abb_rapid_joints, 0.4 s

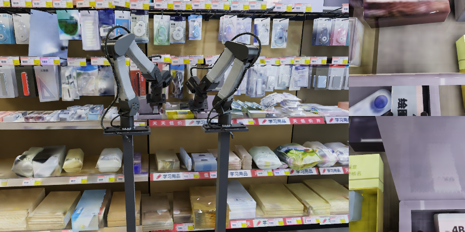R joints 38 63 12 0 29 30, 242 -141 29, 74 -3 -67, -4 -100 1, 20. L joints -46 73 32 -22 -27 -39, 241 86 49, 60 1 -80, 0 -100 -2, 24. Camera -1194 157 329, 97 -12 -22, -12 -99 0
T_ROB_R: MoveAbsJ [38.4,62.8,12.5,0.4,29.1,29.7], vmax, fine, tool0;
T_ROB_R: g_MoveTo 20.4;
T_ROB_L: MoveAbsJ [-46.3,73.3,32.0,-21.8,-26.5,-39.2], vmax, fine, tool0;
T_ROB_L: g_MoveTo 23.5;

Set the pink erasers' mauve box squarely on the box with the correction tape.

T_ROB_R: MoveAbsJ [37.8,63.6,11.9,2.1,27.6,28.8], vmax, fine, tool0;
T_ROB_R: g_MoveTo 19.7;
T_ROB_L: MoveAbsJ [-46.1,73.9,32.7,-20.4,-27.1,-39.2], vmax, fine, tool0;
T_ROB_L: g_MoveTo 17.6;
